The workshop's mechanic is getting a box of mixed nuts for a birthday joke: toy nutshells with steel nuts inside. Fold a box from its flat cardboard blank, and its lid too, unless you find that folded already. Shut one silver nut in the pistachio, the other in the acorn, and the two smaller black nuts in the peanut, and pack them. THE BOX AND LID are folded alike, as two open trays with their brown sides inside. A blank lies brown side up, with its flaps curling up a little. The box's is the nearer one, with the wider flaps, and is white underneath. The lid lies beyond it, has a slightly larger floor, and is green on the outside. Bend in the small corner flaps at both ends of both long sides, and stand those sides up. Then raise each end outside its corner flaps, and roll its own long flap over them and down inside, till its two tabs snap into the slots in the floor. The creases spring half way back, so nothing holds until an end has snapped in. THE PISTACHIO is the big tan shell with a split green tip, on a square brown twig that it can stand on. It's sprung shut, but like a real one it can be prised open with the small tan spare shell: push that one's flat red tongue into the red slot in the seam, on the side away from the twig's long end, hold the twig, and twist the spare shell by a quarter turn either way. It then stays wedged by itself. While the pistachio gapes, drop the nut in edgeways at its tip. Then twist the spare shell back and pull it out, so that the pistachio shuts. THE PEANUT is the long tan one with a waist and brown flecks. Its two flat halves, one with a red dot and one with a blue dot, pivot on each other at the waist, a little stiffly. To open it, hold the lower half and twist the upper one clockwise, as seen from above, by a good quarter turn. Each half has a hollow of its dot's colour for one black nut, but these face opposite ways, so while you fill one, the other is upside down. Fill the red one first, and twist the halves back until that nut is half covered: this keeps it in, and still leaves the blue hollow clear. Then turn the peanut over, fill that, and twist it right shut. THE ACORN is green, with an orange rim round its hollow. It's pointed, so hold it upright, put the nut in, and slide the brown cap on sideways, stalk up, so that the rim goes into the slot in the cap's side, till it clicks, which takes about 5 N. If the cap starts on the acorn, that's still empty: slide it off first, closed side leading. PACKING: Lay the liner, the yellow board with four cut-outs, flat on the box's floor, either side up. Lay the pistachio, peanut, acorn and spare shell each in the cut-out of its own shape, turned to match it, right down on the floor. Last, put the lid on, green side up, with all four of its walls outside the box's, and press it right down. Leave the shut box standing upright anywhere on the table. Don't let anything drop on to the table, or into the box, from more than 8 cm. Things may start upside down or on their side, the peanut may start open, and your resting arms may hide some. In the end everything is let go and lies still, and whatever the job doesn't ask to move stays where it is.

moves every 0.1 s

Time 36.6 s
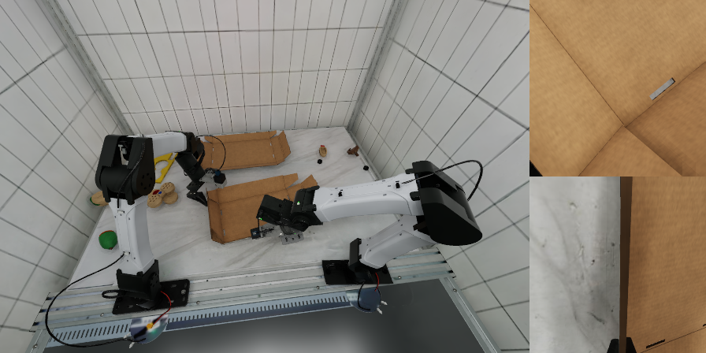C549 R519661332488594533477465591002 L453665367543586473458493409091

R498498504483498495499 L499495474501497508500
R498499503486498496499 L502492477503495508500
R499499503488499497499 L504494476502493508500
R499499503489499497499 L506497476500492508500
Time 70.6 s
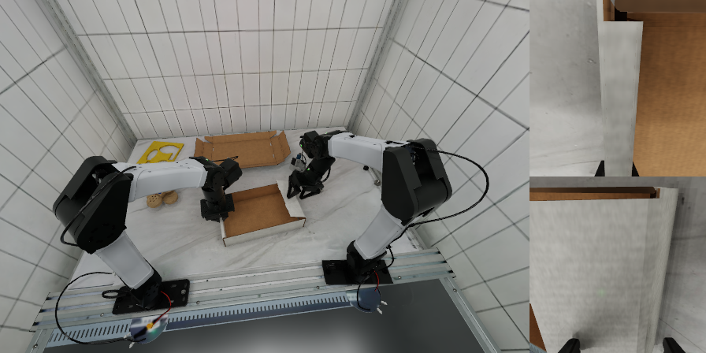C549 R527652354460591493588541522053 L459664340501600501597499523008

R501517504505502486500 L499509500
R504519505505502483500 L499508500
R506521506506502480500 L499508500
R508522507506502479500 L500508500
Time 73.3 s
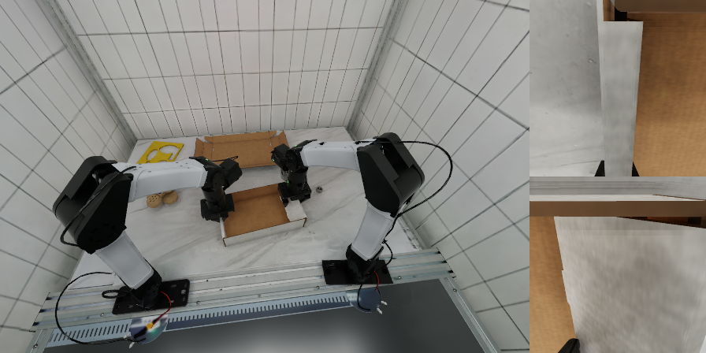C549 R525663354498600503597501525053 L459664340501600501597499523008

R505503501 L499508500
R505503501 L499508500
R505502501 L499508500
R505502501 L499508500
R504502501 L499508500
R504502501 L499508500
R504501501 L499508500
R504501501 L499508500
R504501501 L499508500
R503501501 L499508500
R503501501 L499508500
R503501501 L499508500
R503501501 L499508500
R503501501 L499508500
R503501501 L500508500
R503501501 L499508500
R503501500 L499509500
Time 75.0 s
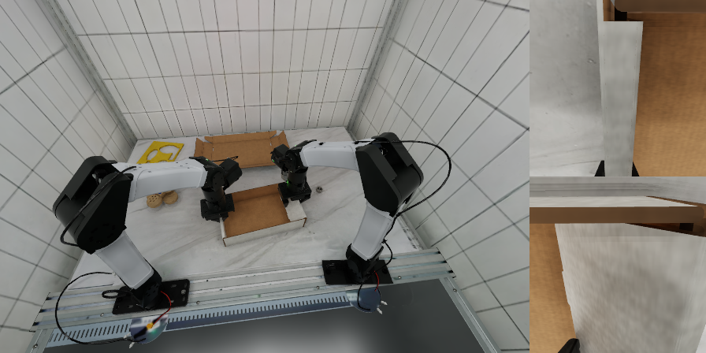C549 R525664354499600504597500524053 L459664340501600501597499523008

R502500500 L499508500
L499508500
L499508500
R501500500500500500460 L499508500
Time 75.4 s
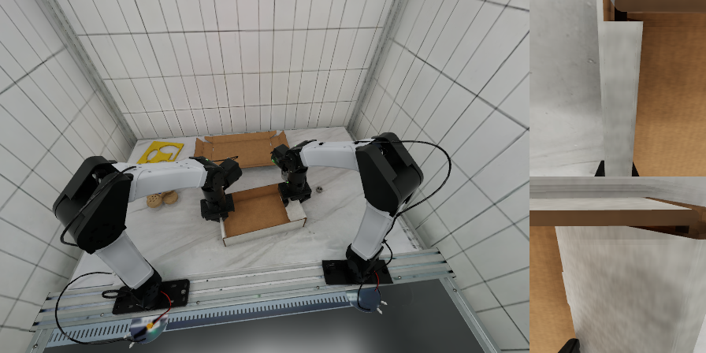C549 R525664354499600504597499524044 L459664340501600501597499523008

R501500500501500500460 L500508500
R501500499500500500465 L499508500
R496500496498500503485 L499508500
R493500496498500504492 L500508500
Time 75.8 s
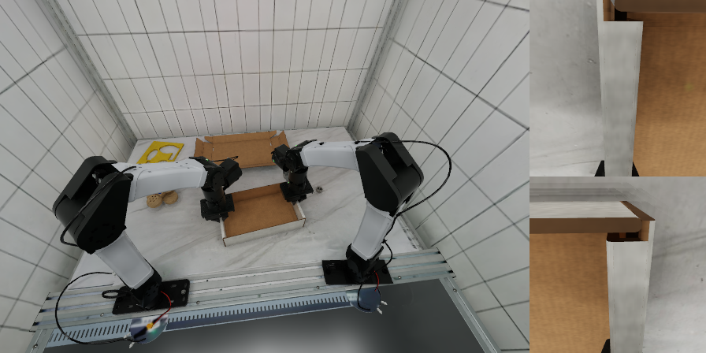C549 R528664355504600506597494524008 L459664340501600501597499523008

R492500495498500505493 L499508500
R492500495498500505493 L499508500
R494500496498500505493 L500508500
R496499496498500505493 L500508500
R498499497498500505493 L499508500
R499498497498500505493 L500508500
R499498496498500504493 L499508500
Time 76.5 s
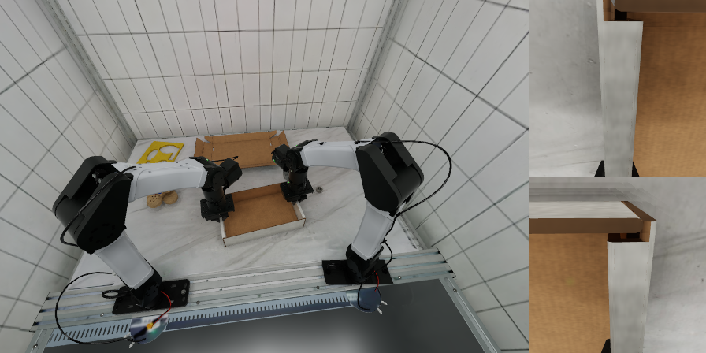C549 R528664355503600506597495525008 L459664340501600501597499523008

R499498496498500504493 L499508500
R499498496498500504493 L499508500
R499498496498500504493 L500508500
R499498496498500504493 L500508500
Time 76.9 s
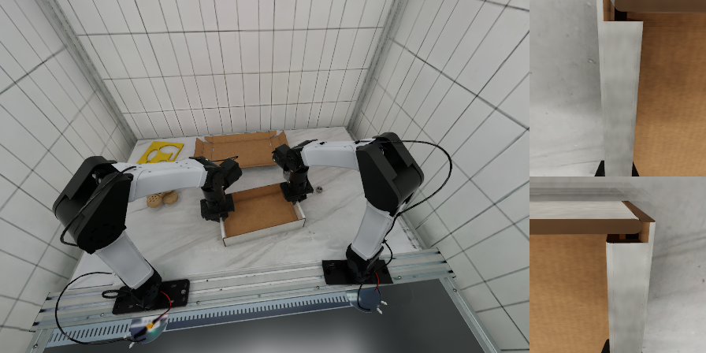C549 R528664355503600505597496525008 L459664340501600501597499523008

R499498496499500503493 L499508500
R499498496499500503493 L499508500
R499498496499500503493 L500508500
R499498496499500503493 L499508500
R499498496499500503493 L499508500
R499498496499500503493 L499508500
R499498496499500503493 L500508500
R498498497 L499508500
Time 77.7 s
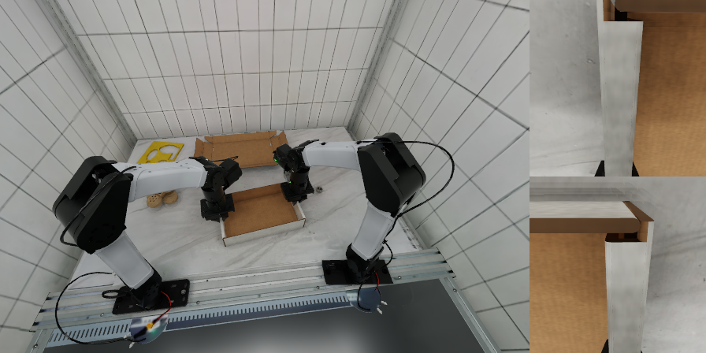C549 R528664355501600505597497525008 L459664340501600501597499523008

R498499498 L499508500
R498499499 L499508500
R498498499 L499509500
R498498498 L499504500500499501522
R498499498 L500500500500499501522
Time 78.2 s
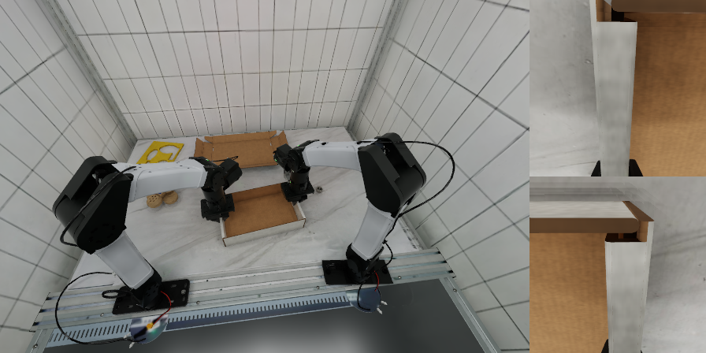C549 R528664355501600505597497524008 L459664340502600501597498523020

R498499498 L500500500500499501517
R498499498 L497499499
R498499498 L497487500
R498499498 L497475500500499503500
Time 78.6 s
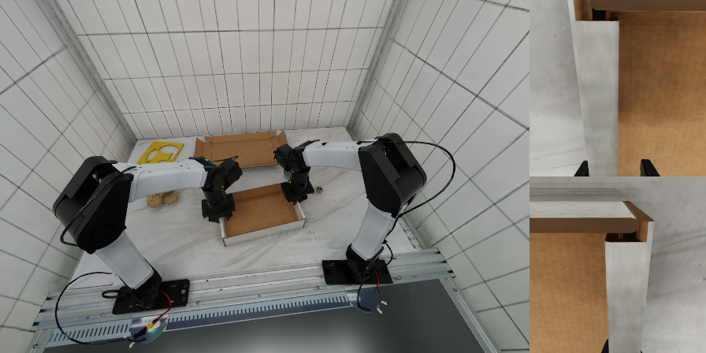C549 R528664355501600506597498524008 L460664340503600501597497523029

R498499498 L497463500500499503500
R498499499 L496457498500499503500
R498499499 L482464502501500503500
R498498500 L471473510503501503500
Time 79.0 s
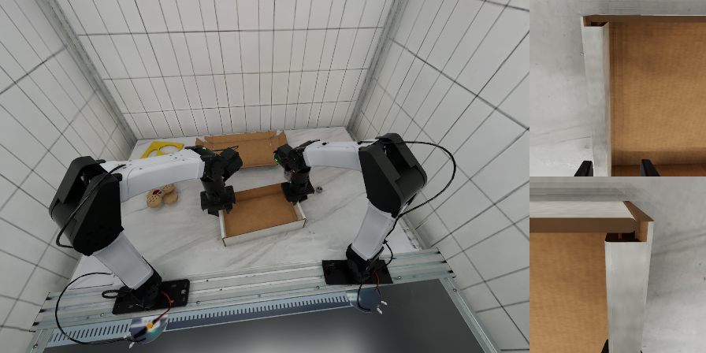C549 R528664355501600505597498524008 L460655342504600502597496522029

R498498500 L461484518504503503500
R498499500 L456491523505504504500
R498499500 L456495525506507505500
R498498500 L469495517506507505500
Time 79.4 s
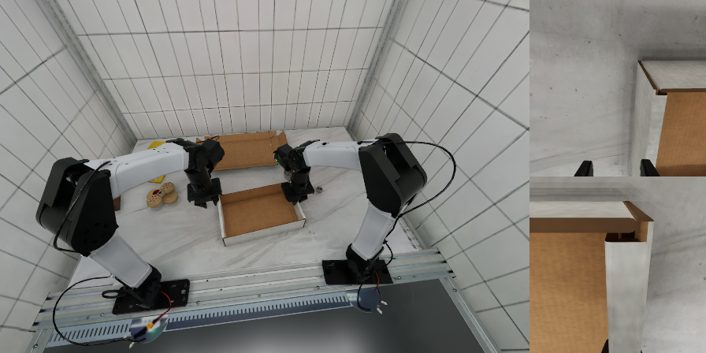C549 R528664355501600505597498524008 L449653349504600505597495522029

R498499500 L469495518506507504500
R498499500 L466495521507507504500
R498499500 L460494526508507504500
R498499500 L468494520507506504500
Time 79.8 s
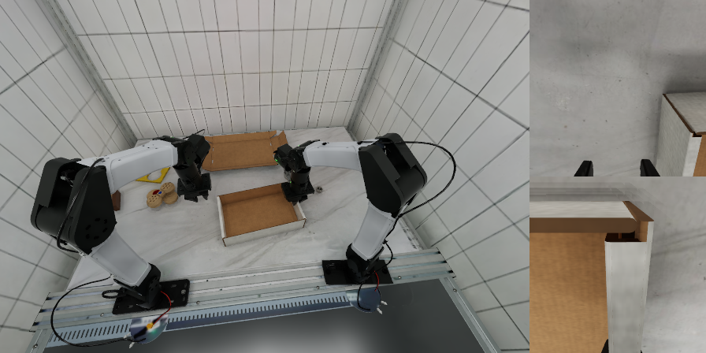C549 R528664355501600505597498524008 L439653355504600509598495518029

R498499500 L469494520507507504500
R498499500 L467495522507507504500
R498499500 L461495527507507504500
R498499500 L469495522506505504500
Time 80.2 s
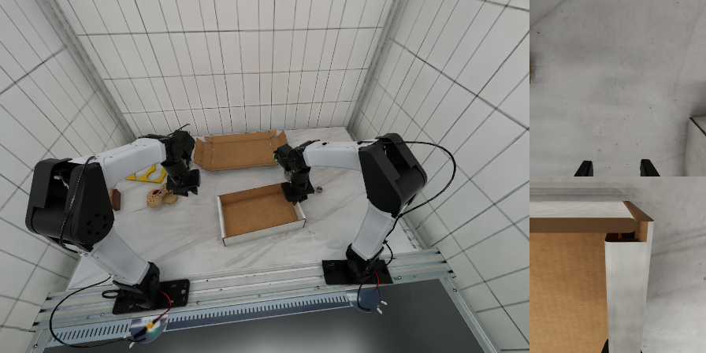C549 R528664355501600505597498524008 L429653361503599514599495514029

R498492499 L472495524506507504500
R498485499 L471496527506507503500
R498479499 L465496532507507503500
R499480500 L471496526506505503500
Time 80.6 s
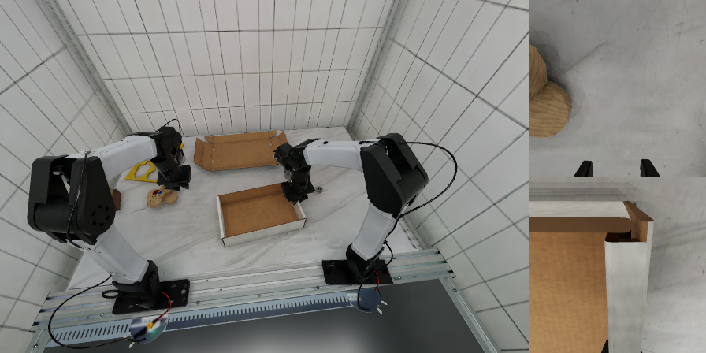C549 R528662354500600504597499524008 L420653368502598518599496510029

R498483493501502500493 L472495525506506503500
R498489483500504499493 L471495527507507502500
R497491476500505499493 L466495533507507502500
R499495480500504499493 L471496526506505502500
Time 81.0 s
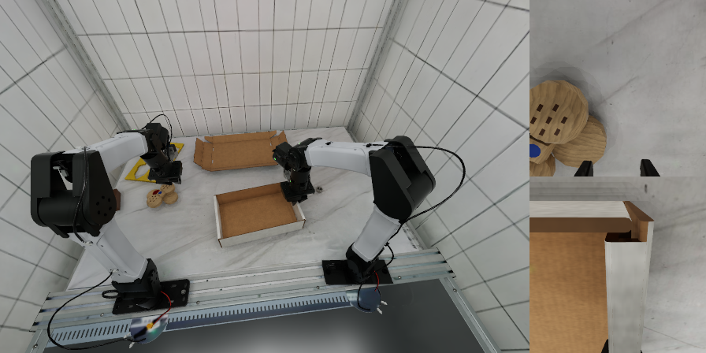C549 R527659350499600505597499523008 L411653375503597522600496506029

R501498477499506498493 L473495526506506502500
R501499476499507498493 L472495527506507502500
R499500470500508498493 L466494533507507502500
R500498478500507498493 L471495526506505502500
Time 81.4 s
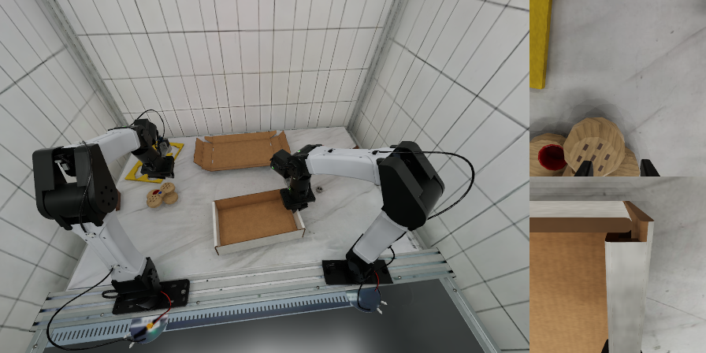C549 R526659342500600504598499520008 L402653382503596527600496501029

R500499479500508499493 L472496524506505502500
R500500478500509499493 L471495526506506502500
R500501472500509498493 L465495532507506502500
R499499481501507499493 L471496525506504502500
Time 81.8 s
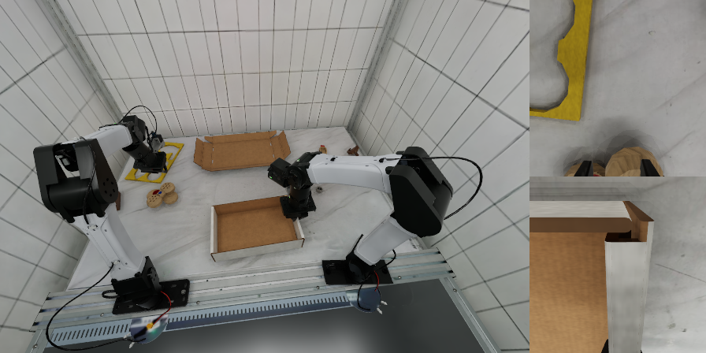C549 R525659334501600503599498515008 L393653389504595531600497497029

R500502490501506499493 L471496523506505502500
R501507495501505499493 L472495525506506501500
R501510495501504499493 L465494532507507501500
R500507498501503499493 L472497523505505501500
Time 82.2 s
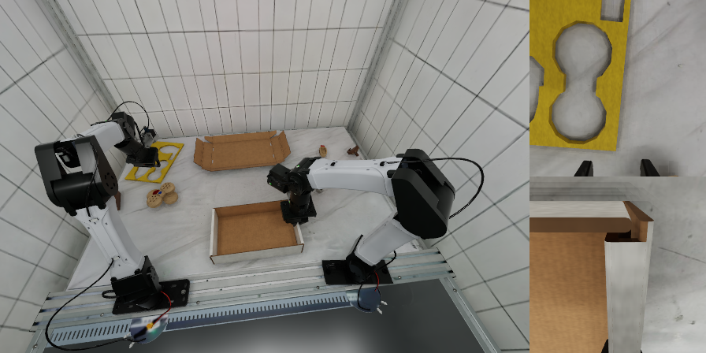C549 R526661331503600502599497511008 L384652397505593537600498493029

R498507500 L472499520504505501500
R497509502 L474498520504505501500
R499512502 L472496525505505501500
R499512501 L474498520504504500500
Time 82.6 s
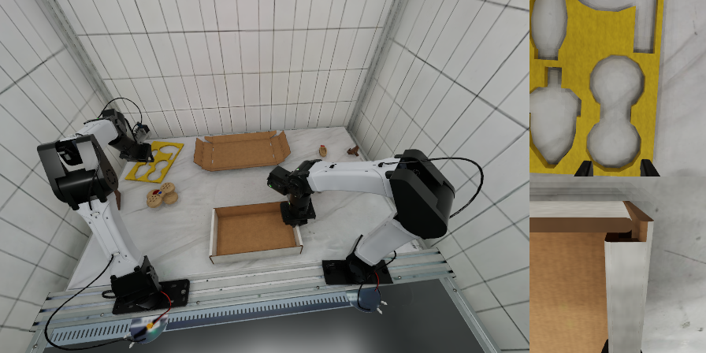C549 R525663331501600503599499510008 L376652404505591541599499489029

R500509502 L478502513502504500500
R501506501 L483504510501504500500
R502506500 L487505509501503500500
R502506500 L489505508
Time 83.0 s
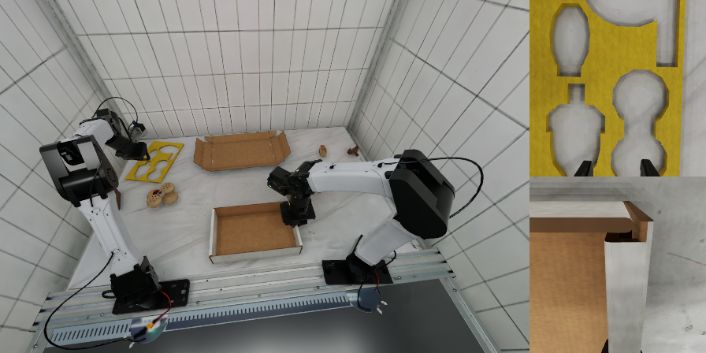C549 R525664331501600503599499510008 L370653408506590543599500486029

R502506500 L490504506501502500500
R502506500 L490503506
R502506500 L489503506
R502506500 L489503507501501500500
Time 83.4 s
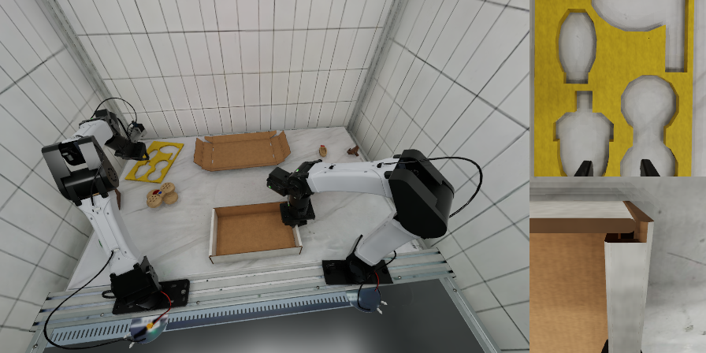C549 R525664331501600504599498510008 L368654410507589544599500484029

R502505500 L490503506
R502505500 L492503503
R502505500 L494501501
R502505501 L496500500
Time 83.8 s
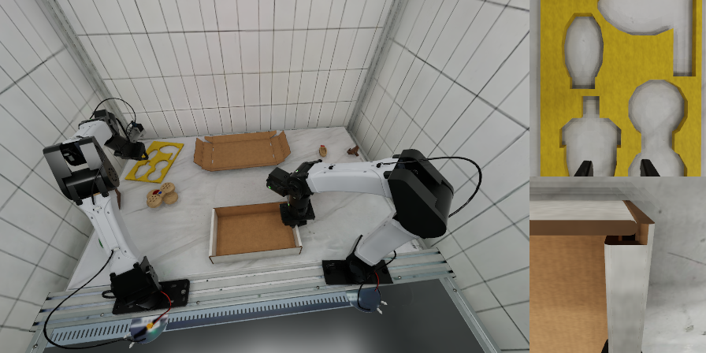C549 R525664331501600504599498510008 L367655411507589545599500484029

R502505501 L496500500
R502505501 L496500500
R502505500 L496500501
R502504500 L497501500
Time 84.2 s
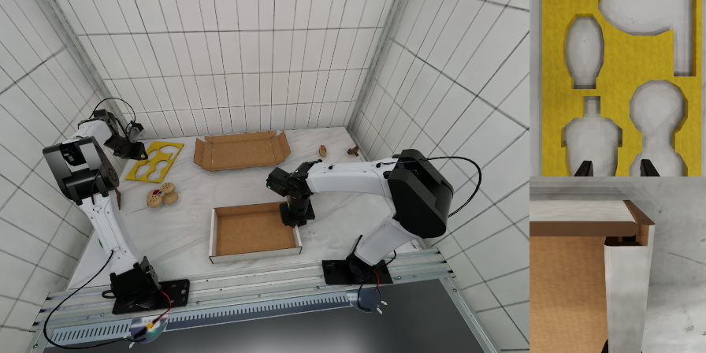C549 R525664331502600504599498510008 L367654411507589545599500484029

R502504501 L497501500
R502504501 L498502500
R502504501 L498502500
R502504500 L498501500
R502504501 L498502500
R502504501 L498502500
R501502500500501499522 L499513506501500500515
R500499500500500499522 L499524511502500500515
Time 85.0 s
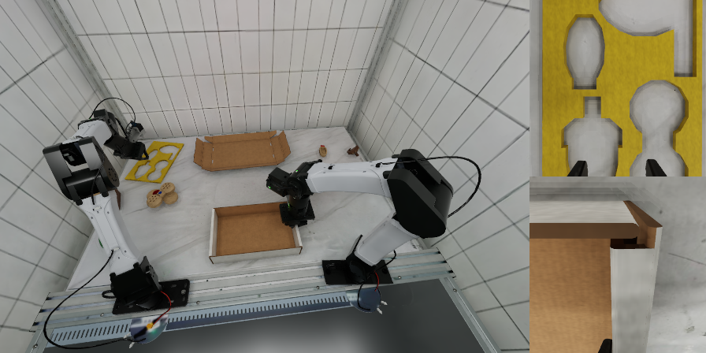C549 R525664331502600504600498510020 L366655411507589545599500484040

R500499500500500499518 L500532515503500500508
R500497501 L501537516
R500484501 L501532516
R500472501 L501524517
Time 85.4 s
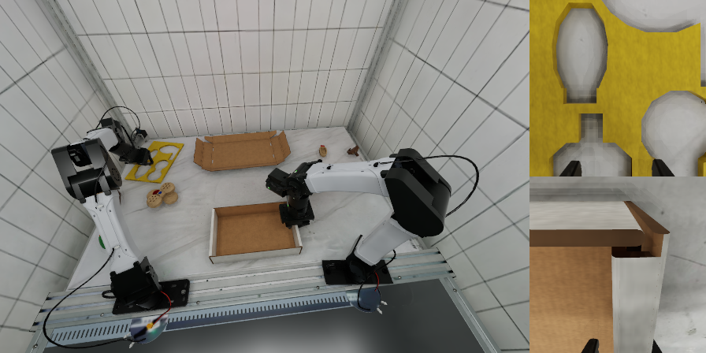C549 R524664331502600503599497510029 L366665414508589545599500483044

R499461501 L503520517
R500454501 L502517517
R507456500503492503500 L501510515
R514459499504484505500 L499503512503499501500
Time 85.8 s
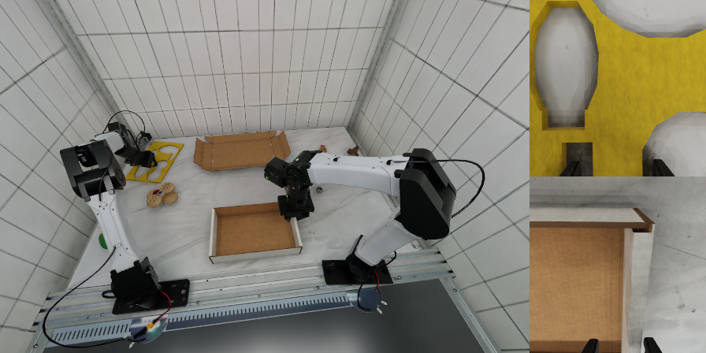C549 R523654333500600505599500513029 L367671417508589546598500482044

R520465500507475509500 L499501508
R521469504508468512500 L499501507
R521475505510463513500 L500501506
R519479503510459513500 L500501506
